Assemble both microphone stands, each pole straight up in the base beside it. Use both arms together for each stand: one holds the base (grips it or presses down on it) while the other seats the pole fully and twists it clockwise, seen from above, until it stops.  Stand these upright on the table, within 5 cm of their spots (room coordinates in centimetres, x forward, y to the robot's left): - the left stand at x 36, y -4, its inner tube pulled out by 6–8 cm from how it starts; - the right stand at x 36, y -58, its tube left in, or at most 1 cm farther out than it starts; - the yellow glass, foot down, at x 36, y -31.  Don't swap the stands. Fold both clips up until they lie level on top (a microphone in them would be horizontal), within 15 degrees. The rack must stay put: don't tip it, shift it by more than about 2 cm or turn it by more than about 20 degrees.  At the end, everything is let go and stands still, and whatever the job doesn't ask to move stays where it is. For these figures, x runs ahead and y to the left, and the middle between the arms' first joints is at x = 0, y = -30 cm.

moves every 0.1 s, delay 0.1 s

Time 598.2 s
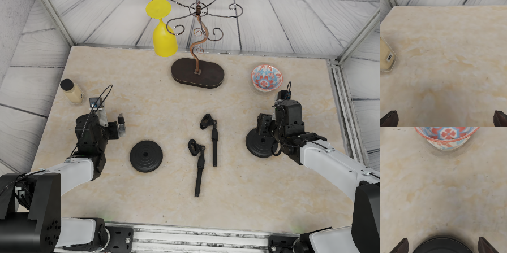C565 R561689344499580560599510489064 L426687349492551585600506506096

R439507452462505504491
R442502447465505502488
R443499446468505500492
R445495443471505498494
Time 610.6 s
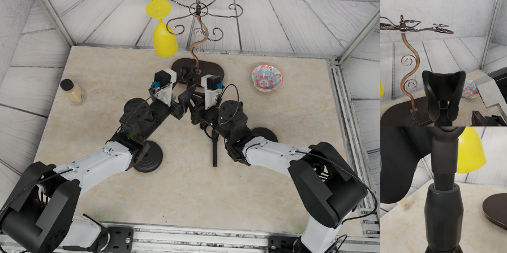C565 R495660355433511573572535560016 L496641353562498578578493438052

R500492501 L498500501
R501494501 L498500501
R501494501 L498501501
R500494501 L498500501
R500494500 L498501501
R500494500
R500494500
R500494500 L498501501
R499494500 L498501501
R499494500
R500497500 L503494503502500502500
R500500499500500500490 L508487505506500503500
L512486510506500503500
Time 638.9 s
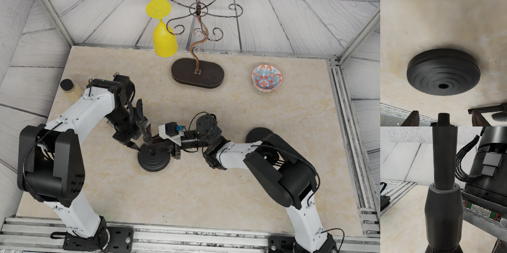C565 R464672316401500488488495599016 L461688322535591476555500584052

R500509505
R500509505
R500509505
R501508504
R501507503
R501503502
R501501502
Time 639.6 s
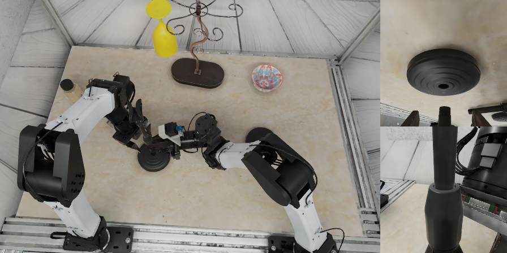C565 R464673317401501489489496599016 L461688322535591476555500584052

R501501502
R500505501499500501490 L503508498499500499500
R498509501498500501490 L506515496
R498508501 L508522494498500497500
R499503500 L509526492497499496500
R500496499 L508525494497499495500
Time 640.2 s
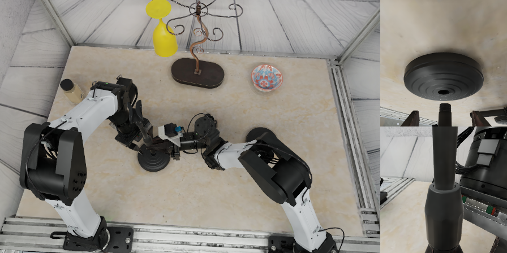C565 R464677317401502490490499599016 L462692321535590474556501583052

R500493499 L508522496498498495500
R500494499 L503522498499499498500
R500494499 L498523498500499501500
R500494499 L492527498500500505500
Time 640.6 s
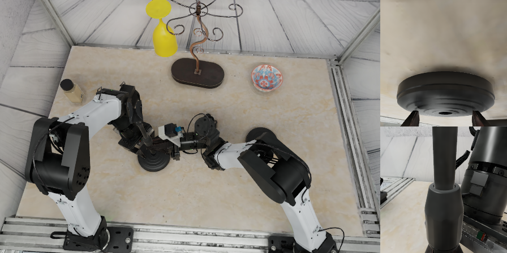C565 R464677317401502490490498599016 L463699320537589473556501583052

R499495499 L487531498500501509500
R500495499 L487530496500501509500
R500495499 L487530496500501509500
R500495499 L487529496500501509500
R500495499 L487529496500501509500
R500495499 L487530496500501509500
R500495499 L487530496500501509500
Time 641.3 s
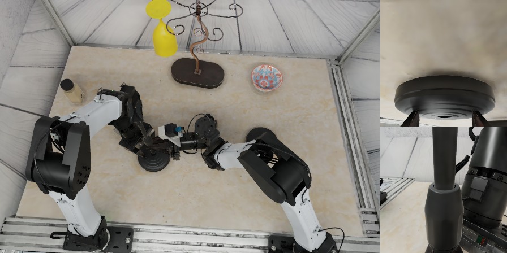C565 R464677317401501490490498599016 L463699320537589473556501583052

R500497499 L487530496500501509500
R500498499 L487530496500501509500
L487529496500501509500
L487529496500501509500
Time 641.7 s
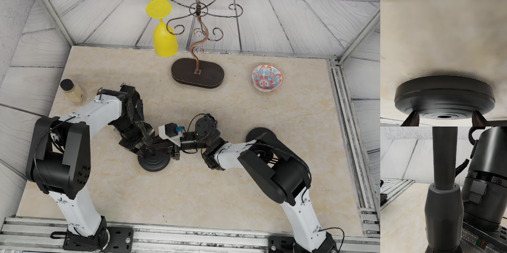C565 R464676317401500490490498599016 L463699320537589473556501583052

L487529496500501509500
R500502499 L482534496500501512500
R500505499 L477539497500501515500
R500508499 L472544497501502517500
R500511499 L467548497501502520500
R499513499 L467548498501502520500
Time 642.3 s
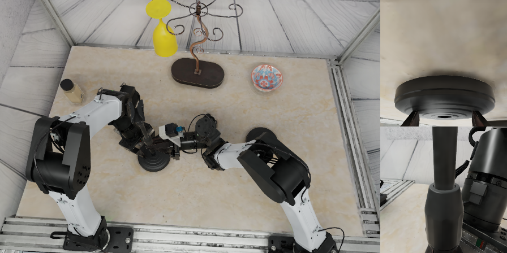C565 R464676317401500490490497599016 L463699320537589473556501583052

R499513499 L468547500502502520500
R499512499 L468547500502502520500
R499511499 L468546500502502520500
R499510499 L468547500502502520500
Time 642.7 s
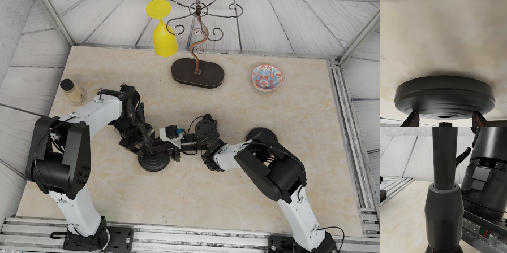C565 R464680317401500490490498599016 L463699320537589473556501583052

R499509499 L468547500502502520500
R499506499 L468546500502502520500
R499506499 L468547500502502520500
R500505499498494498490 L468547500502502520500
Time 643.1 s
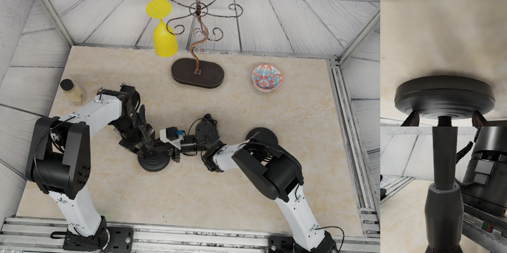C565 R464681317401500489490497599016 L463699320537589473556501583052

R501504498497489497490 L468547500502502520500
R502508497496483496490 L468546500502502520500
R503514494494480495490 L468546500502502520500
R507520495493478494490 L468546500502502520500
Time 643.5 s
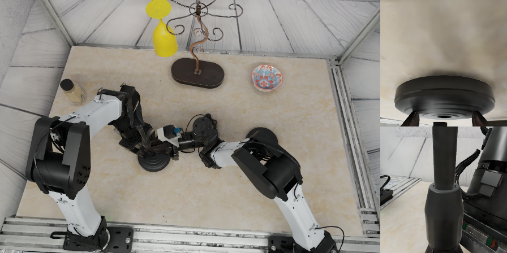C565 R462679316403499477477496597016 L463699320537589473556501583052

R508523493492477493490 L468547500502502520500
R508521492492477493490 L468547500502502520500
R508522491492477493490 L468546500502502520500
R508522491492484494490 L468546500502502520500
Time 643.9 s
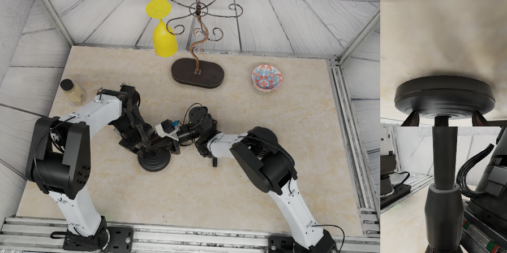C565 R462681316409500458458498591016 L463699320537589473556501583052

R509522493492490494490 L468547500502502520500
R509522494492495494490 L468547500502502520500
R507521496492497494490 L468546500502502520500
R506521498492498494490 L468547500502502520500
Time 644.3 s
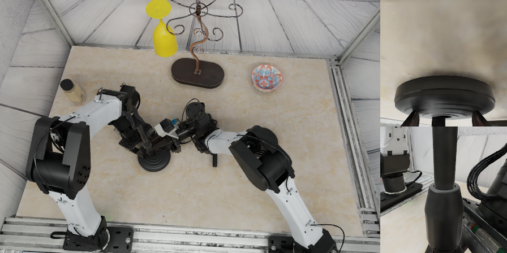C565 R463681315413500451451498587016 L463699320537589473556501583052

R506521498493498494490 L468547500502502520500
R506521498493498494490 L468547500502502520500
R506521498492499494490 L468547500502502520500
R506521499492499493490 L468547500502502520500
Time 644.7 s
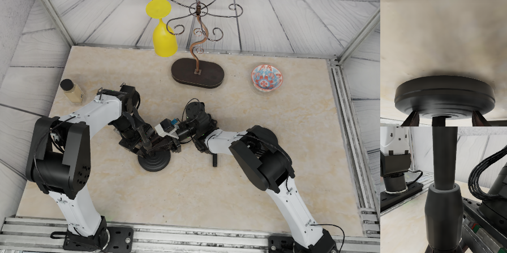C565 R463681315413501451451497587016 L463699320537589473556501583052

R506521499492499494490 L468546500502502520500
R506521499492499493490 L468547500502502520500
R505521498492499493490 L468547500502502520500
R505521498492499493490 L468547500502502520500
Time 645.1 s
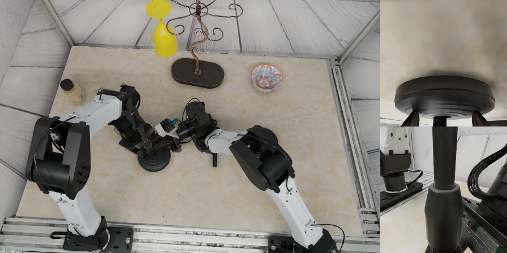C565 R463681315413501450450497587016 L463699320537589473556501583052

R505521498491499493490 L468547500502502520500
R504519498492500494490 L468546500502502520500
R504517497493499495490 L468546500502502520500
R504515497494499496490 L468547500502502520500
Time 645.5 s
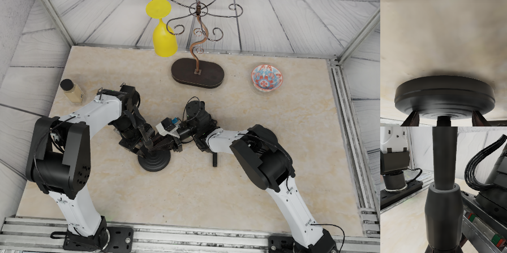C565 R464682316413501451451499587016 L463699320537589473556501583052

R504515497494499496490 L468547500502502520500
R504515498494500496490 L468546500502502520500
R505516499494500495490 L468547500502502520500
R505516500494500495490 L468547500502502520500
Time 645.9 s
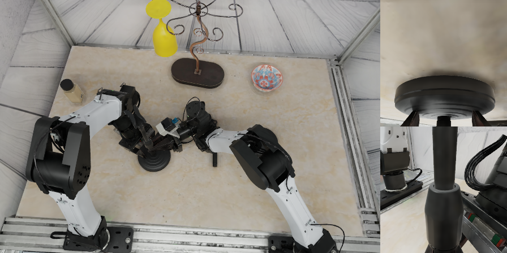C565 R464682316413501451451499587016 L463699320537589473556501583052

R506516501494500495490 L468547500502502520500
R506516502494501495490 L468547500502502520500
R506516503494501495490 L468547500502502520500
R506517503494501495490 L468547500502502520500
R506517503494501495490 L468546500502502520500
R506517503493501495490 L468547500502502520500
R506517503493500495490 L468547500502502520500
R506517503493500495490 L468547500502502520500
R506517503494501495490 L468546500502502520500
R506517503494501495490 L468546500502502520500
R506517503494501495490 L468547500502502520500
R506517503493501495490 L468547500502502520500
R506517503493501495490 L468546500502502520500
R506517503493500495490 L468546500502502520500
R506517502494500495490 L468547500502502520500
R506517503494501495490 L468546500502502520500
R506517503494501495490 L468547500502502520500
R506517503493501495490 L468547500502502520500
R506517502493501495490 L468547500502502520500
R506517502494501495490 L468546500502502520500
R506517502494501495490 L468547500502502520500
R506517502494500495490 L468546500502502520500
R506517502493500495490 L468547500502502520500
R506517502493501495490 L468547500502502520500
R506517503493501495490 L468547500502502520500
R506517503494501495490 L468546500502502520500
R506517502494501495490 L468546500502502520500
R506517502494501495490 L468547500502502520500
R506517502493501495490 L468547500502502520500
R506517502493501495490 L468546500502502520500
R506517502494501495490 L468546500502502520500
R506517502494501495490 L468547500502502520500
R502519498493506496490 L468547500502502520500
R497522493492512497490 L468546500502502520500
R497524494491521496490 L468547500502502520500
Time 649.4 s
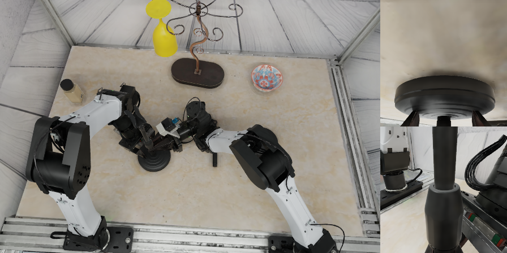C565 R464682316412501452452498588016 L463699320537589473556501583052

R498526498490528494490 L468547500502502520500
R498529500489532491490 L468546500502502520500
R498531501488533490490 L468546500502502520500
R499534501488533489490 L468546500502502520500
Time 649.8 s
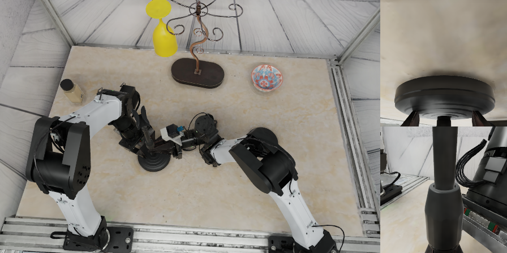C565 R464682317402498482482498598016 L463699320537589473556501583052

R501537501489533488490 L468547500502502520500
R501538500489533488490 L468547500502502520500
R502538500490533487490 L468547500502502520500
R503538501491534487490 L468547500502502520500
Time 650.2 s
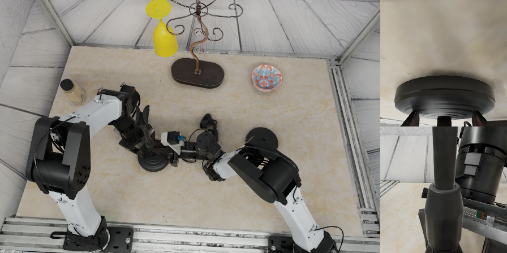C565 R464683318401497510510499599016 L463699320537589473556501583052

R504538501492534487490 L468546500502502520500
R505538500492530487490 L468547500502502520500
R505538500492526487490 L468547500502502520500
R505538499492523486490 L468547500502502520500
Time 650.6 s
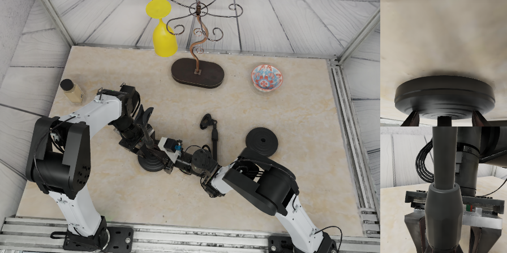C565 R464683319410497544544500590016 L463699320537589473556501583052

R506538499492521486490 L468546500502502520500
R507538499492522486490 L468547500502502520500
R508538499493524485490 L468547500502502520500
R509538500493525485490 L468546500502502520500
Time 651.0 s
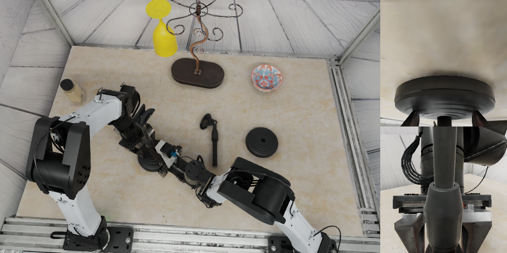C565 R464683320422498562562501578016 L463699320537589473556501583052

R509538500493526485490 L468547500502502520500
R510537499494526485490 L468547500502502520500
R511536499494526485490 L468547500502502520500
R511534499495526486490 L468546500502502520500
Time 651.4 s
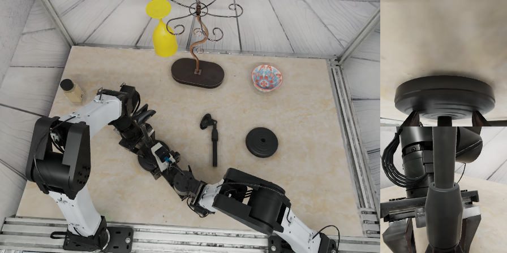C565 R465683321440500580580500560016 L463699320537589473556501583052

R512532498496527487490 L468546500502502520500
R511530498496527488490 L468547500502502520500
R511527498497527489490 L468547500502502520500
R511525498497527489490 L468546500502502520500
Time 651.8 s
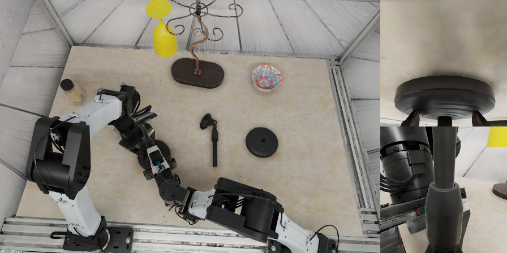C565 R466683321460500592592500540016 L463699320537589473556501583052

R511523497497526490490 L468547500502502520500
R511521497497526490490 L468547500502502520500
R500500500500500500490 L468547500502502520500
R500500500500500500490 L468547500502502520500
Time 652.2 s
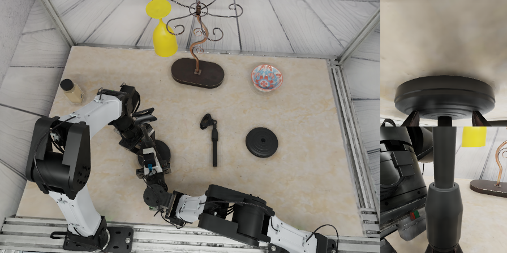C565 R466683321483500599599500517016 L463699320537589473556501583052

L468547500502502520500
L468547500502502520500
L468547500502502520500
R500505498499503496490 L468547500502502520500
R501508496499508495490 L468547500502502520500
R502510495500512494490 L468547500502502520500
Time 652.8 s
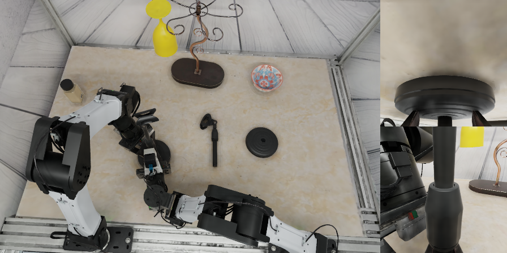C565 R466683321483499599599500517016 L463699320537589473556501583052

R503512494500516494490 L468547500502502520500
R504512494499516495490 L468547500502502520500
R505511495499517496490 L466551499502502521500
R506512496498512495490 L466551499502502521500
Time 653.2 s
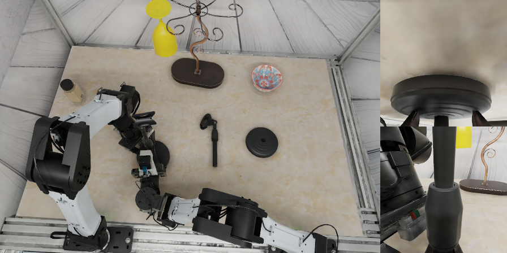C565 R466683320497498600600501503016 L463699320537589473556502583052

R506511497498508495490 L468549497501502519500
R506512498498505495490 L466552499502503520500
R505511499499503495490 L468549496501503519500
R505511499499503495490 L469547497501503518500
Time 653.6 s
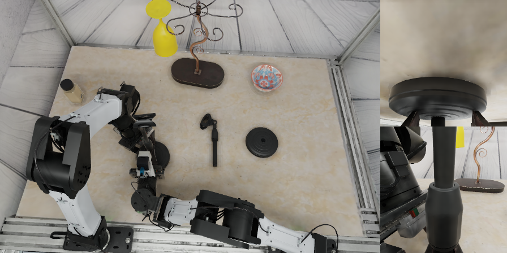C565 R466683320501498600600501499016 L463699321537589474555502583052

R505511499499503495490 L469547497501503518500
R505511499499503495490 L469546497501503518500
R505511499498503495490 L469547497501503518500
R505511499498503495490 L469547497501503518500
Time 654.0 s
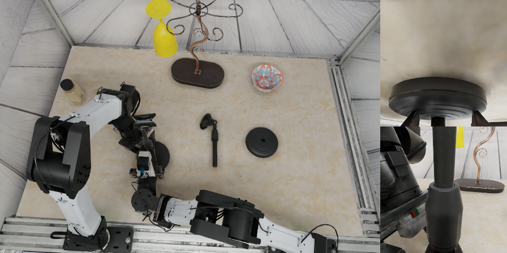C565 R466683320501498600600501499016 L463699321537589474555502583052

R505511499498503495490 L469546497501503518500
R505512499498503495490 L469547497501503518500
R505511499498503495490 L469547497501503518500
R505512499498503495490 L469547497501503518500
R505511499498503495490 L469547497501503518500
R505511499498503495490 L469547497501503518500
R505512499498503494490 L470546497501503518500
R505511499498503495490 L470547497501503518500
R505512499498503494490 L469547497501503518500
R505512499498503494490 L469546497501503518500
R505511499498503495490 L469547497501503518500
R505512499498503495490 L469547497501503518500
R505512499498503494490 L469547497501503518500
R505511499498503494490 L469547497501503518500
R505511499498503494490 L469547497501503518500
R505511499498503494490 L469547497501503518500
R505512498498506495490 L470546497501503518500
R505512497498509495490 L470547497501503518500
R500500500500500500490 L469547497501503518500
R500500500500500500490 L469547497501503518500
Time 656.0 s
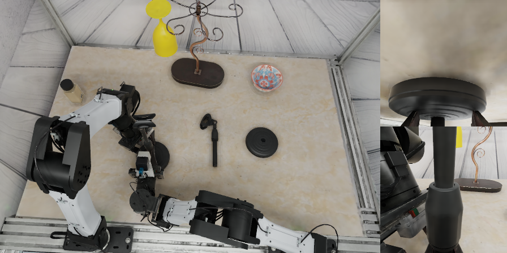C565 R466683320504498600600500496016 L463699321536589474555502583052

L470546497501503518500
L470546497501503518500
L470546497501503518500
R500499500498499499490 L476534498501502514500
R500498500497499499490 L483521499501502509500
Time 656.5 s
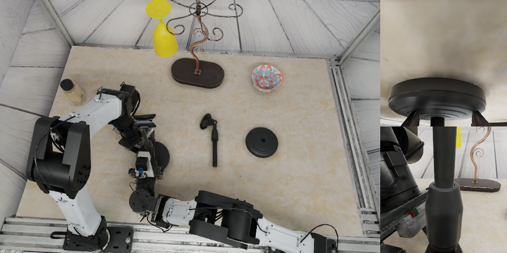C565 R466683320504498600600501496016 L463699321536589474555502583052

R501498500497499499490 L487501502501501505500
L491482502501500500500
L487471507
L485460509503500500500
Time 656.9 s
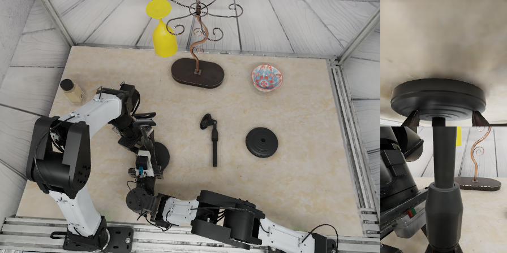C565 R466683320504500600600501496016 L462697322535590474556502583052

R500484500499499501490 L475463504505502500500
R499469500500500503490 L467469496505505500500
R488460512502495504490 L453472489507510500492
R477452523504490507490 L443473488509514500492
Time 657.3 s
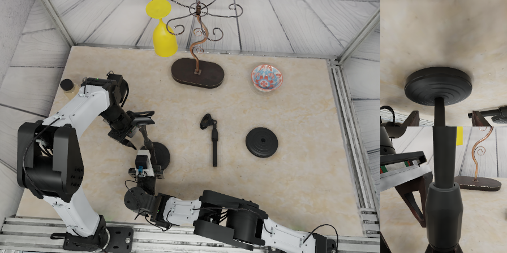C565 R466682320503502600600497497016 L453688324535591478557497582049

R466453536505485509490 L436471484513518500490
R459456545506482509490 L434470479514522500494
R457463549506480508490 L436470472515525501491
R455475548506479506490 L438470469515526502494
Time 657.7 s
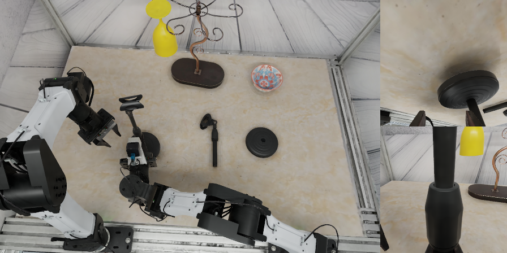C565 R457673328490500600599503510016 L435680322533594487566487574038

R456496541505478501490 L441470463515528503492
R457509535504479498490 L444470461515529504495
R468519522502484496490 L450469457514529504500
R478520513502489497490 L455469454513530505500
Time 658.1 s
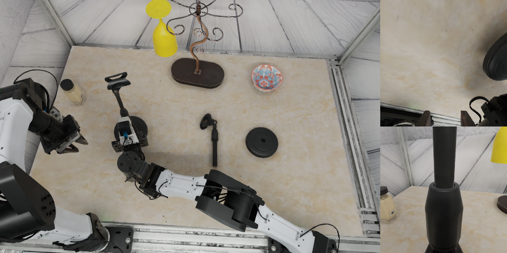C565 R446674341473500596596504527016 L414671313527596496580480557029

R488518505502493498490 L466472458511527504500
R493514504502496500490 L474474464510525504500
R495513504503498500490 L487482478507519503500
R496524504502498498490 L496489488504513502500
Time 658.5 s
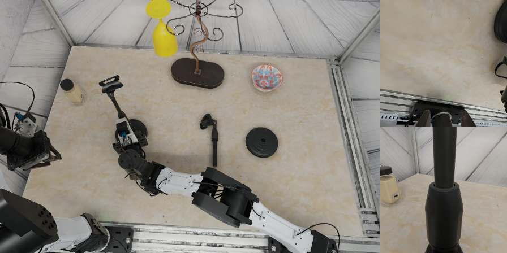C565 R443683342467504594594499533016 L402663301522597501590479538029

R496523503 L501494495503508501500
R498523503500499497490 L500495497503504501500
R498522502500498496490 L500495499503502501500
R498522503499499496490 L500495499503501501500
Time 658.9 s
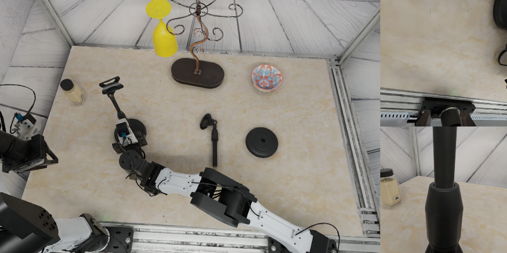C565 R443683343467501594594500533016 L402662299522597500593479530029

R498522503499499496490 L500495499503501501500
R498522502499499496490 L499495499503500501500
R499523503499499496490 L499495500503500502500
R499522503499499496490 L499495500503500502500
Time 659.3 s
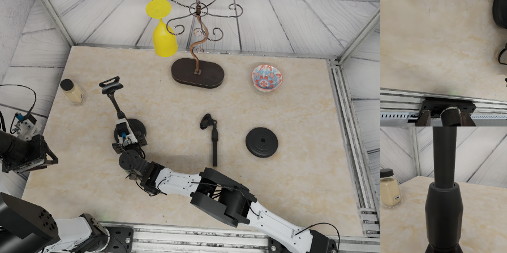C565 R442683343467501594594500533016 L402662299522597500593479529029

R499522503499499496490 L499495500503500502500
R499522502499499496490 L499495500503500501500
R499522503499499496490 L500495500503500501500
R499522503499499496490 L500495500503500501500
R499522503499499496490 L500495500503500501500
R499522502499499496490 L500495500503500501500
R499522502499499496490 L500495500503500501500
R499522501499499496490 L500495500503500501500
R500522502499499496490 L500496500
R500522502499499496490 L500498500
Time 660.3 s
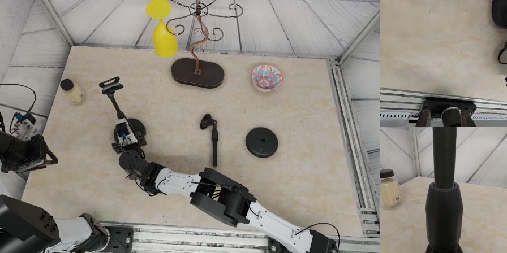C565 R442683343467501594594501533016 L402661299521598501594480528029

R500522501499499495490
R499522501499498495490
R499522501499498495490
R499522501498499495490
